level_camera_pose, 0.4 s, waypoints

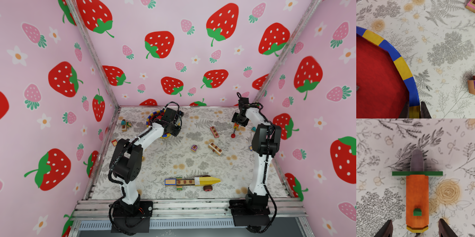R 452 838 647, 16 94 31, 88 0 -47, 50. L 0 766 537, 33 81 48, 80 3 -59, 12. Camera 904, 1 78 63, 100 -2 0
R613710412516594531588500453050 L500691384533581548580503441012

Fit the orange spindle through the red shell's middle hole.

R614711412517594529588499453051 L500693384533581548580503441000
